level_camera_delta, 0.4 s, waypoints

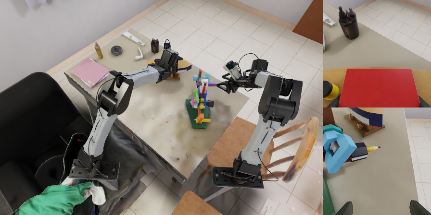R 310 770 640, -69 54 49, 58 1 81, 70. L 26 748 751, 8 52 85, 100 -3 -7, 70. Camera 857, 0 85 53, 100 1 0

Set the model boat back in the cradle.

R500500500500500500501 L488494504504492504459
